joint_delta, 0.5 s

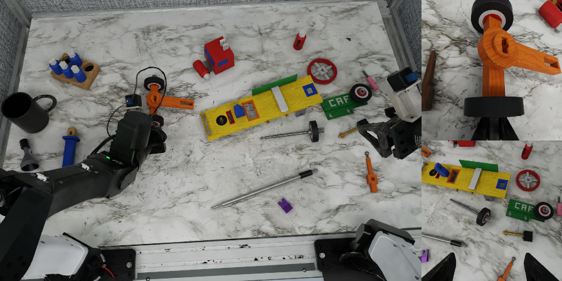R joints -25 55 56 -63 -33 -45, 236 -309 212, 58 33 -75, 49 -87 -1, 71. L joints -28 87 26 17 -13 -27, 327 169 36, 72 -15 -68, -2 -98 19, 15. Camera -24 27 790, 38 -1 -93, -5 -100 -1

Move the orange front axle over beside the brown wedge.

R500500500500500500501 L500506494503499500512
